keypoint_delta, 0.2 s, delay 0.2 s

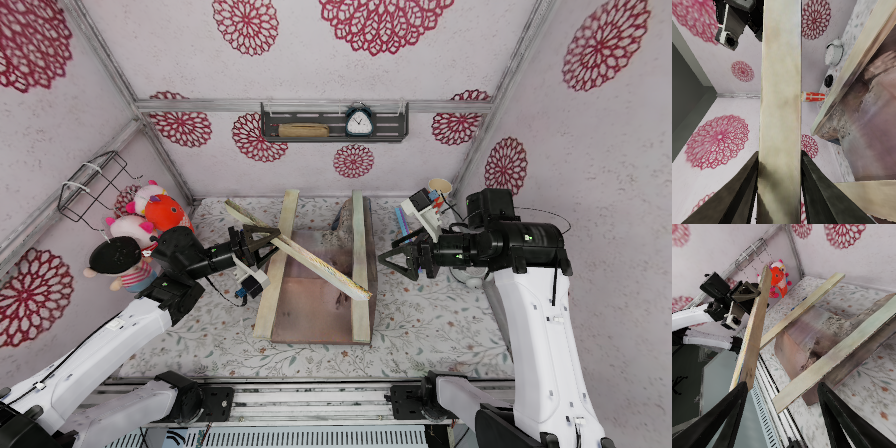R 112 422 280, -83 48 29, 52 45 72, 74. L -136 462 342, 91 1 41, 0 100 -1, 38. Camera 796, 0 77 64, 100 0 0

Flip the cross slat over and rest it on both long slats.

R406495556501420417450507365 L499488473511419484493446453
